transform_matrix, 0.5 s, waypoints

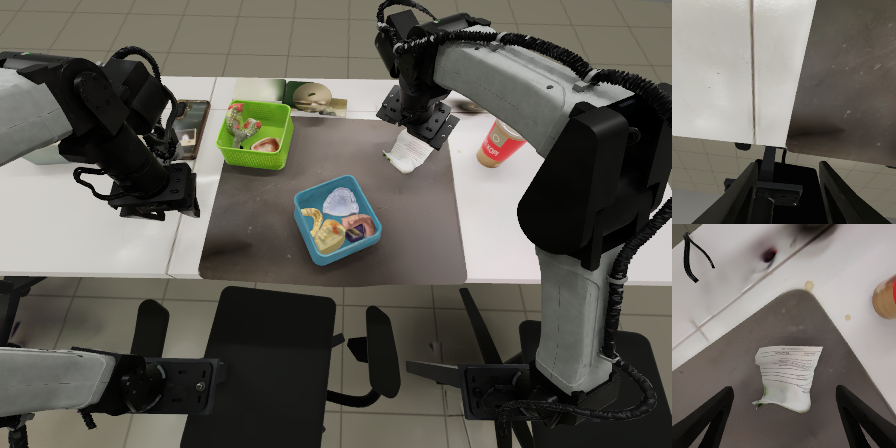R 482 -154 76, 31 -24 -92, -59 -81 1, 94. L 267 278 104, -6 1 -100, 14 -99 -2, 55. Camera 59 8 546, 40 0 -92, 2 -100 1
right matrix: 0.742 -0.593 0.314 0.482 -0.540 -0.805 -0.244 -0.154 0.397 0.012 -0.918 0.076; gripper: 0.094
left matrix: 0.989 0.136 -0.060 0.267 0.137 -0.991 0.011 0.278 -0.058 -0.019 -0.998 0.104; gripper: 0.055

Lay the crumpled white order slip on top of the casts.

right matrix: 0.741 -0.595 0.312 0.482 -0.542 -0.803 -0.247 -0.154 0.397 0.014 -0.918 0.075
left matrix: 0.991 0.131 -0.010 0.268 0.131 -0.991 0.010 0.278 -0.008 -0.011 -1.000 0.109; gripper: 0.054
